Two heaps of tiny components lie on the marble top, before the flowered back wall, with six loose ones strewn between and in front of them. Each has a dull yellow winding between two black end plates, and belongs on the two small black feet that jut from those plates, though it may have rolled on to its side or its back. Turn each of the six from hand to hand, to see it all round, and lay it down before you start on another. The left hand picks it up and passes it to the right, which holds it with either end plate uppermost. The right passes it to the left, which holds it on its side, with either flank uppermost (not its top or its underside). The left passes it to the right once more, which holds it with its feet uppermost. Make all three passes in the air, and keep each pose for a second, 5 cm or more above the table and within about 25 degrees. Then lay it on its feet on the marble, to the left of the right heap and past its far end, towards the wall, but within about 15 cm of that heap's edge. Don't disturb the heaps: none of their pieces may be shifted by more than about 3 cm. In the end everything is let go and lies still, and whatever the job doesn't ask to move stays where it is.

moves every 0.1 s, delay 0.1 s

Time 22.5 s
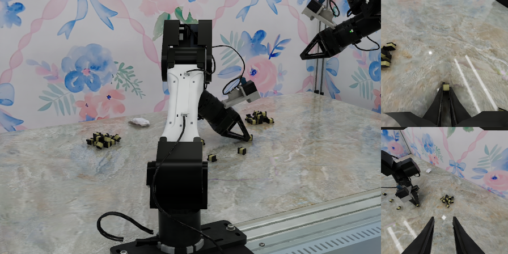C517 R573560579423552536542500591034 L537606554577563509513498401012

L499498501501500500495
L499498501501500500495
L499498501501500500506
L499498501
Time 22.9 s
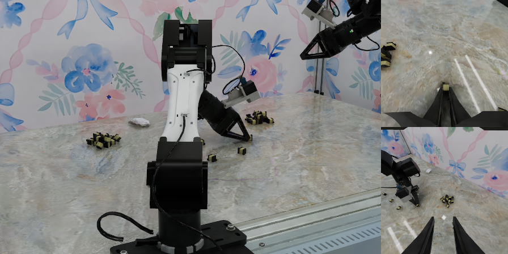C517 R573560579423552536542500591034 L537606554577563509513498401012

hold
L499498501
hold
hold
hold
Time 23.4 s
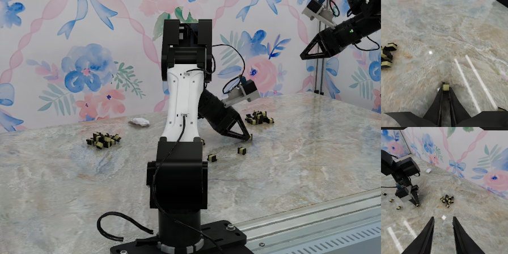C517 R573560579423552536542500591034 L537606555577563509513498401012

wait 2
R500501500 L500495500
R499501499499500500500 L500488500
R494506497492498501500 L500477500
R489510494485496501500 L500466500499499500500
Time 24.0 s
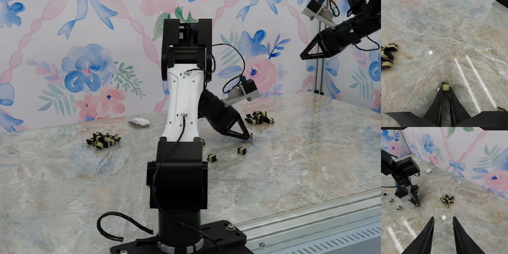C517 R573559579422552535542501591034 L537605555577563509513498401012

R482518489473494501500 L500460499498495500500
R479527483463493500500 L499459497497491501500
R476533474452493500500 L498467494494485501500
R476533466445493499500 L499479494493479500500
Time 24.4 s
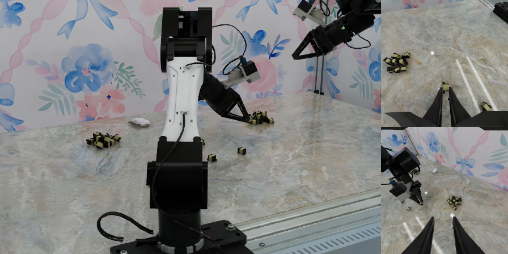C517 R566562579419557517535523591034 L536591554576564514519499402012

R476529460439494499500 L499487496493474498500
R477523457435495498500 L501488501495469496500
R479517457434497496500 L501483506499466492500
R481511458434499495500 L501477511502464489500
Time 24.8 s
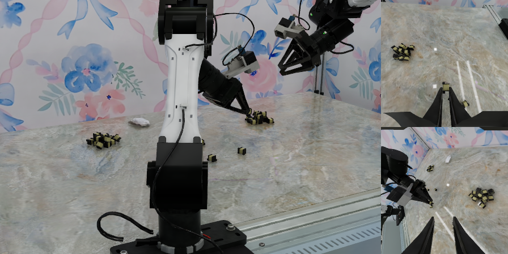C517 R556569572419556481529566569034 L535587548571565527544489411012

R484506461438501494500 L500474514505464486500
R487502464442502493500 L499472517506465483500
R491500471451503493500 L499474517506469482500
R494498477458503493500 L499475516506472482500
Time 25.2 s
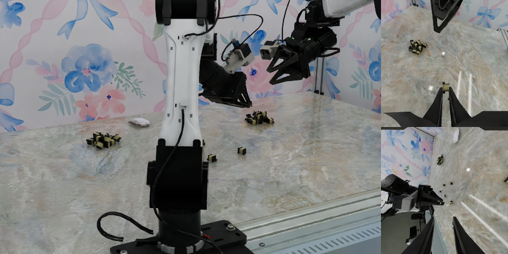C517 R550570566421543456532589531034 L535582546565557550569483429012

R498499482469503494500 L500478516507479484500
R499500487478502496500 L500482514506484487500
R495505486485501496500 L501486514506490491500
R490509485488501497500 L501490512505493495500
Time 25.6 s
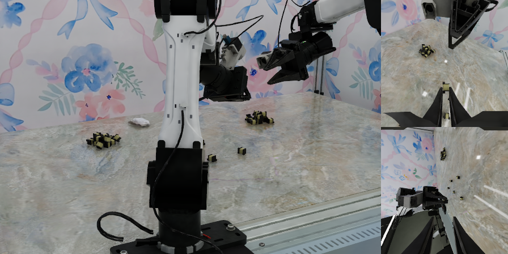C517 R548569563421537450534593516034 L535578548562549561577476441012

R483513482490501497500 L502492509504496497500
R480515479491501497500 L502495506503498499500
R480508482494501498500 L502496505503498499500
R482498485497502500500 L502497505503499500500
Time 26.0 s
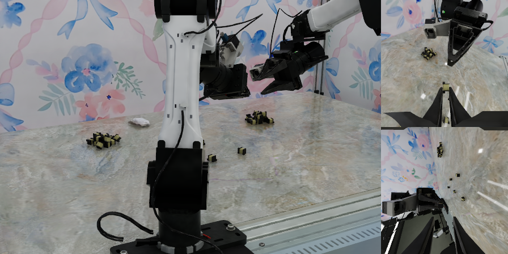C517 R542576557424536447538592508034 L534577549561546564578475443012

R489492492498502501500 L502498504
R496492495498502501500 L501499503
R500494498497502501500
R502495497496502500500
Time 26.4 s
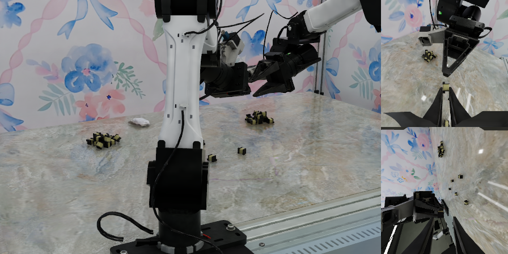C517 R538575556422536448536593510034 L535576550561544566579476443012

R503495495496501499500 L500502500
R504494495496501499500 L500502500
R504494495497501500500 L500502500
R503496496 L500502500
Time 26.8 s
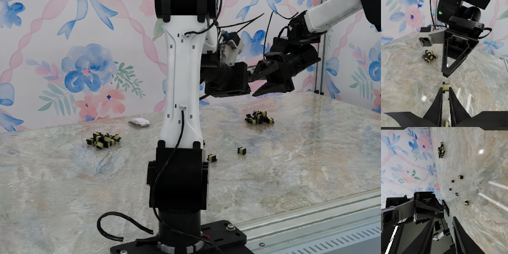C517 R539574555422535448536593508034 L535576550561544566579476443012

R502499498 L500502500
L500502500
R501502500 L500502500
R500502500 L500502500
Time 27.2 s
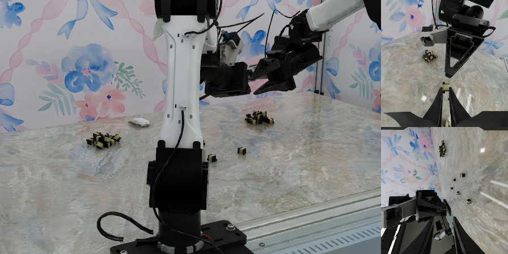C517 R539573554422534448536593506034 L535576550561544566579476443012

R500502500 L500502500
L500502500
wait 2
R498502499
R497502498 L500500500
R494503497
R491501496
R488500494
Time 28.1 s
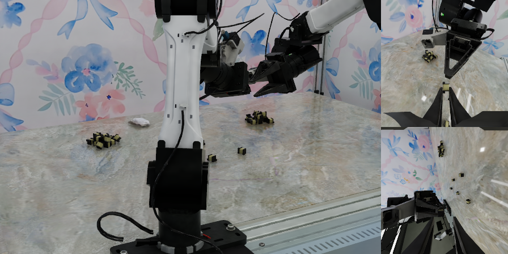C517 R539575554422534448537593504034 L535576550561544566579476443012

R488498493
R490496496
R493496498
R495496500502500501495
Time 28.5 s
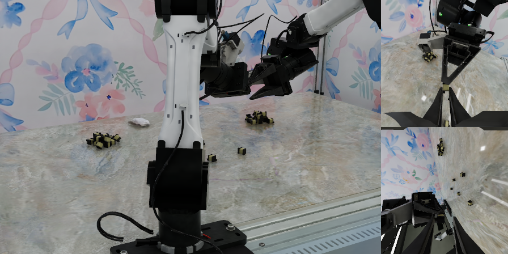C517 R536576552422534448537593504034 L535576550561544566579476443012

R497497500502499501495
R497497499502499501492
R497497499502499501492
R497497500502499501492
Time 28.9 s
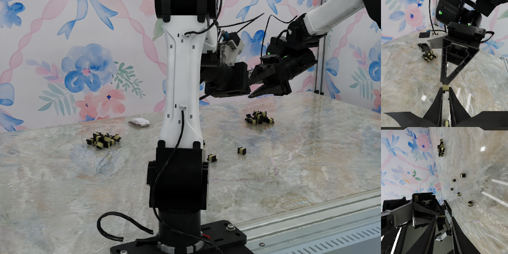C517 R536576552422534448537593504023 L535576550561544566579476443012

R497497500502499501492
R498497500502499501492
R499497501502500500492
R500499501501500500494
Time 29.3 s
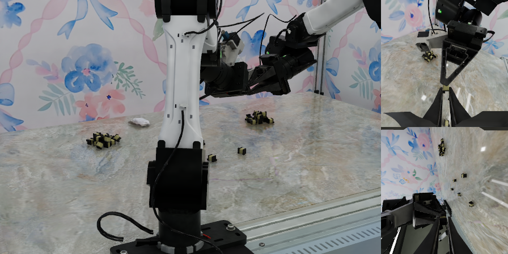C517 R535575552422534448537593505013 L535576550561545566579476443012

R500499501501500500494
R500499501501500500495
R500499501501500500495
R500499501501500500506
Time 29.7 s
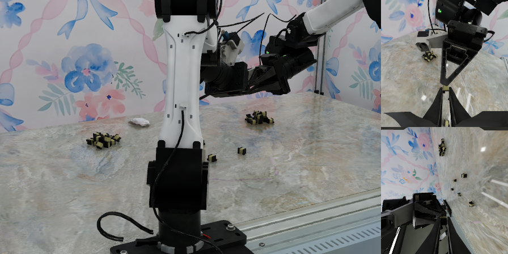C517 R535575552422534448537593505012 L535576550561545566579476443012

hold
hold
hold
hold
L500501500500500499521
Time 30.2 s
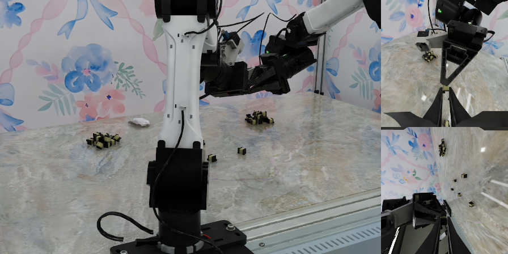C517 R535575552422534448536593506012 L535575550561545566579476443012

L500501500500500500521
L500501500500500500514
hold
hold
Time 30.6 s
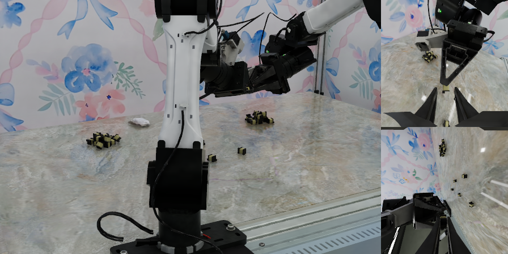C517 R535575552422534448536593506012 L535575550561544566579476443032

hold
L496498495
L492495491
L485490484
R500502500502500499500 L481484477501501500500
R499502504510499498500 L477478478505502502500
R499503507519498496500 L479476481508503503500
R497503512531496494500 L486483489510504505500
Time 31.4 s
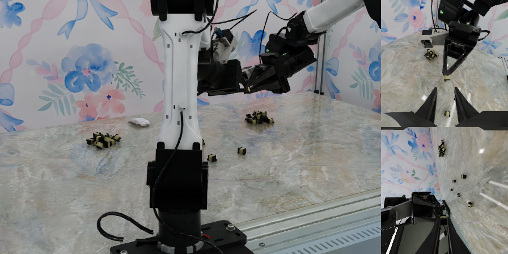C517 R535575553422537449537592510012 L530572546561543567579477443032

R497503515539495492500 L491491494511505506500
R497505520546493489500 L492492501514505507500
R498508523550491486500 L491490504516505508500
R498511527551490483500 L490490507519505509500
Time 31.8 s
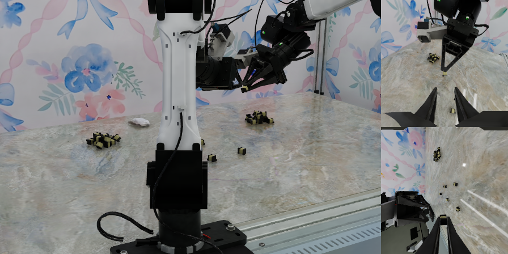C517 R533574557430562465542576550012 L527569546561538569577489437032

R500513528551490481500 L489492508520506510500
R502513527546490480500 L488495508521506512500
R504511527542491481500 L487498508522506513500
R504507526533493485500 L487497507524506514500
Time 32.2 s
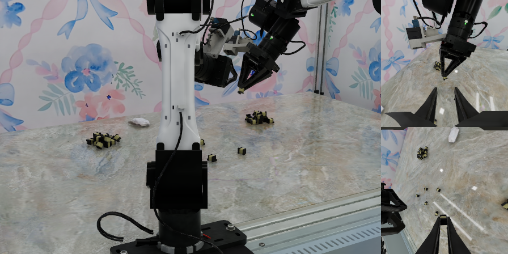C517 R532576561445583490542538582012 L524566550562530573574510433032

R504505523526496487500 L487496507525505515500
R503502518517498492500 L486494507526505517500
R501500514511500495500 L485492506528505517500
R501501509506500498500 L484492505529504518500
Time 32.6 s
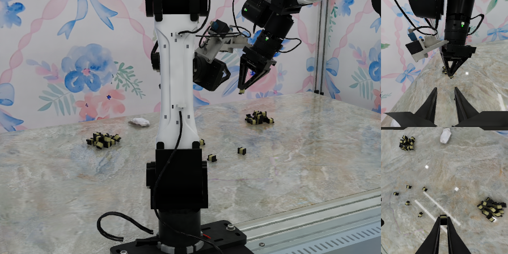C517 R533578565453588503541518590012 L521564552562521576569532435032

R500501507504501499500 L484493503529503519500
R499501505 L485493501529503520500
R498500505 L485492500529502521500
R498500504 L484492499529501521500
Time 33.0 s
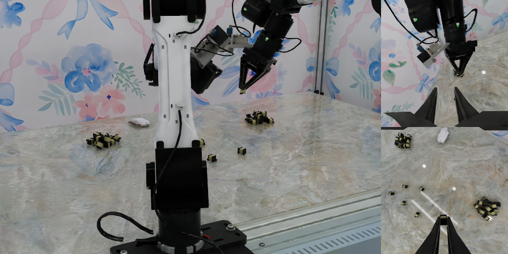C517 R534578566455589506541514590012 L516561555562509578557564448032

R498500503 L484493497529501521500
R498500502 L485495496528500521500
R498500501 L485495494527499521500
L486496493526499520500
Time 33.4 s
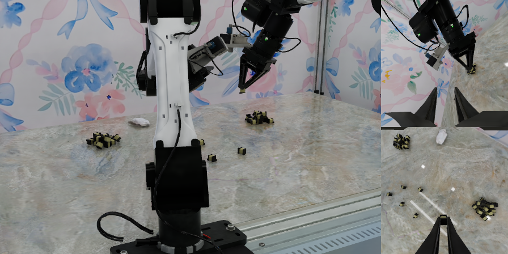C517 R533578567454589508541513590012 L511558555562498578541586469032

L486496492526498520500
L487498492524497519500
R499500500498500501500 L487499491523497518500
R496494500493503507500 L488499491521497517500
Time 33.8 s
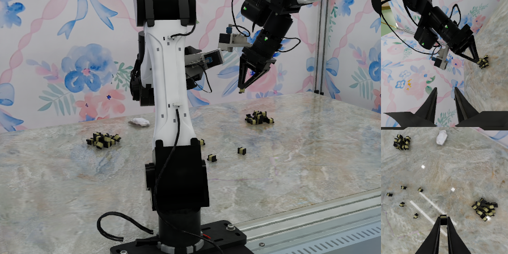C517 R533577567454588508541513590012 L508556553562489577525597493032

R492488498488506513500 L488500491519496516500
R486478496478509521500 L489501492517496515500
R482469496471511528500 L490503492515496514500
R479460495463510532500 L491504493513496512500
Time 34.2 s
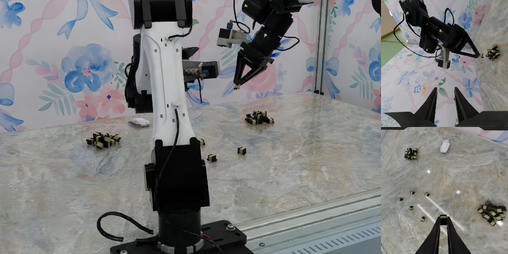C517 R529573567442581500544531584012 L506554551563483575510599514032

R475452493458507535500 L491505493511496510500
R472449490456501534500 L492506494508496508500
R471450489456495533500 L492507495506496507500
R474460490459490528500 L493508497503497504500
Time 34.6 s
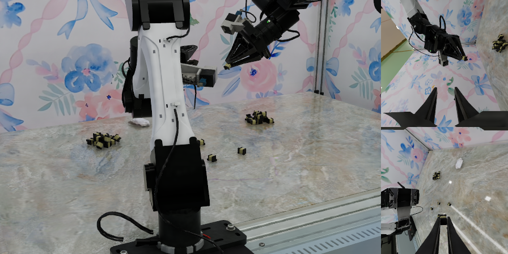C517 R522556567418554482533571562012 L505553549564480574500596527032

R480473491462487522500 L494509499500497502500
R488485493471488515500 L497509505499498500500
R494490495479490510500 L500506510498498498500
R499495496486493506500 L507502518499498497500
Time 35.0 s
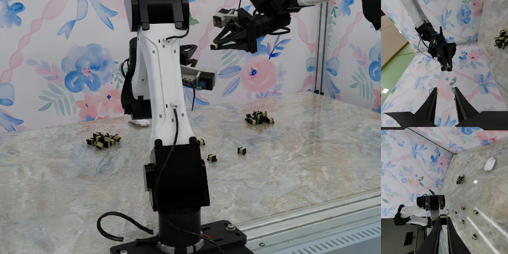C517 R516549564413531462514590542012 L505553549564479574497595530032

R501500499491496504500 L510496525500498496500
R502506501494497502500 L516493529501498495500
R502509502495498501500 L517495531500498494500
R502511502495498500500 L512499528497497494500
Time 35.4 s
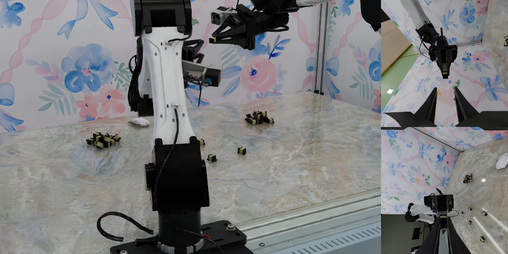C517 R515546564413526459509592539012 L511549556566473570498593537032

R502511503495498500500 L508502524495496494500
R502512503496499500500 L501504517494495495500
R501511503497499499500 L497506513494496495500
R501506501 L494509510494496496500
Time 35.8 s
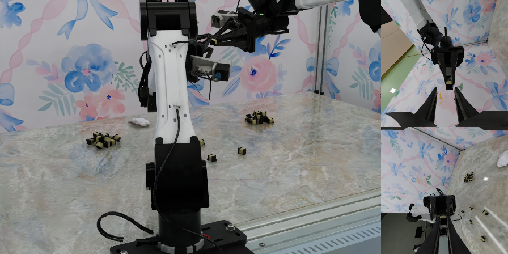C517 R516548564413524457509593536012 L514548559565471570500592538032

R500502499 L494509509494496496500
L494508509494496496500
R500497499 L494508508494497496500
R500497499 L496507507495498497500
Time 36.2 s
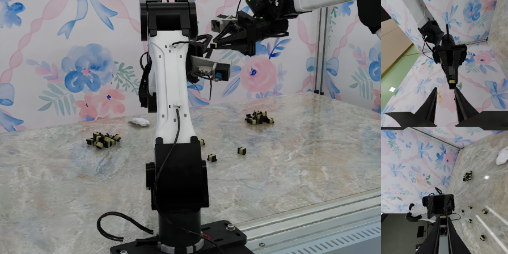C517 R516549565413524457509594534012 L513548561563471572501593537032

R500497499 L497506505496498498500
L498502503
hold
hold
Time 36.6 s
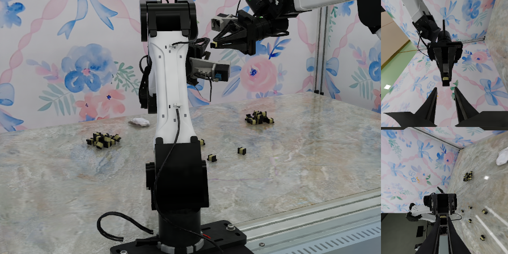C517 R516549565413524457509593535012 L512550562561473574502594533032

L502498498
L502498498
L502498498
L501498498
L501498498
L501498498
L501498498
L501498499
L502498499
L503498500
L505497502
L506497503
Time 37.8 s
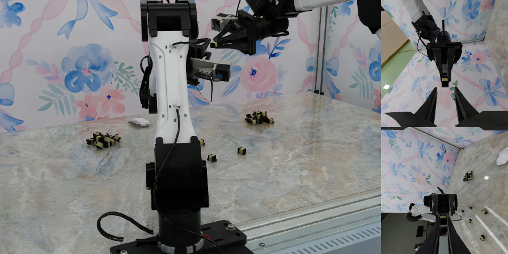C517 R516549564413524457509593535012 L513550562562473574502595532032

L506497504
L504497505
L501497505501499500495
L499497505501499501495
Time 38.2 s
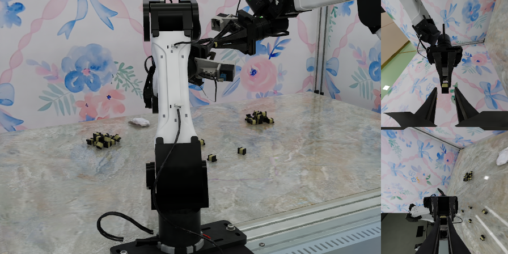C517 R516549564413524457509593535012 L516550562562473573503594533031

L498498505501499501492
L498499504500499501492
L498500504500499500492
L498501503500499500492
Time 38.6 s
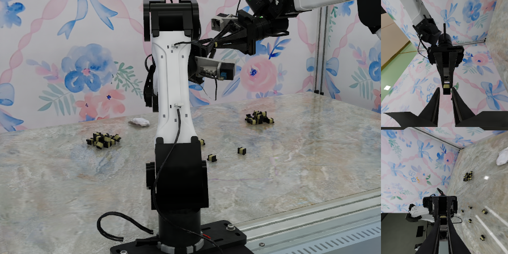C517 R516549564413524457509593535012 L516549563562473573502594533020

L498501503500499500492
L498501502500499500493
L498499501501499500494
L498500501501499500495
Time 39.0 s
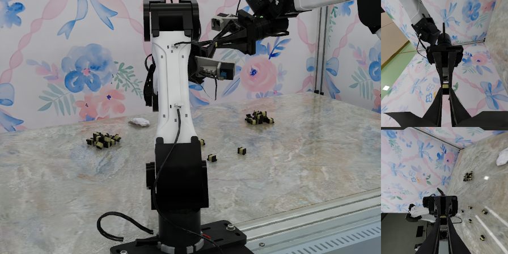C517 R516549565413524457509593535012 L516550563562473574502595533012

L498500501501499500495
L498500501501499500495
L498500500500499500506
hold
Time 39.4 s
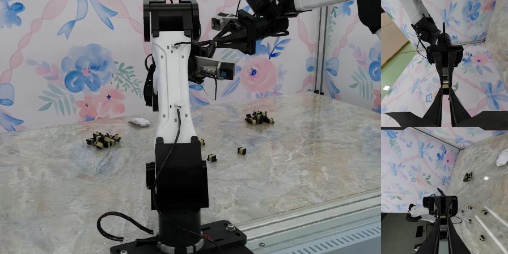C517 R516549565413524457509593535012 L516550563562473573502594533012

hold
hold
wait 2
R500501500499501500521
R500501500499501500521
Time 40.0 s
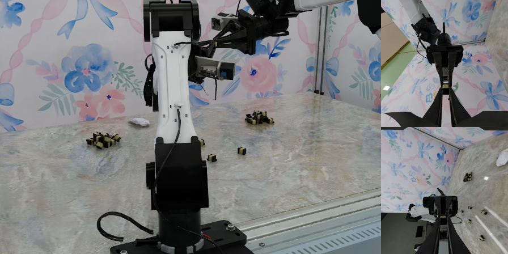C517 R516549565413524457509593535019 L515550563562473574502594533012

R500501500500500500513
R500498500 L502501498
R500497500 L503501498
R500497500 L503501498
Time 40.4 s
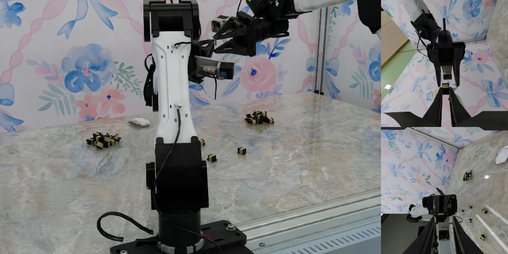C517 R516550565413524457510594533032 L515549564560472575501594534012

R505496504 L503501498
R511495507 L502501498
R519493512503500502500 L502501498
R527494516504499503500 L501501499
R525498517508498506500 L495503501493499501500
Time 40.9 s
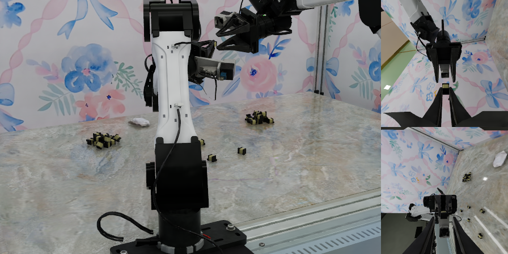C517 R520547568412525459509592538032 L515550563561473574501594533012

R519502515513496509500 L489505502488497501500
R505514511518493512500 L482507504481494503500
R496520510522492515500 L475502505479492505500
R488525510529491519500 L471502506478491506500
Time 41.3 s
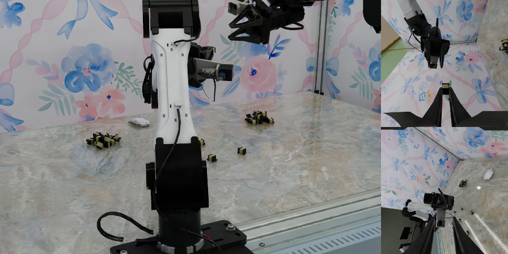C517 R526543574410524463498583556032 L512553564559486579499598518013

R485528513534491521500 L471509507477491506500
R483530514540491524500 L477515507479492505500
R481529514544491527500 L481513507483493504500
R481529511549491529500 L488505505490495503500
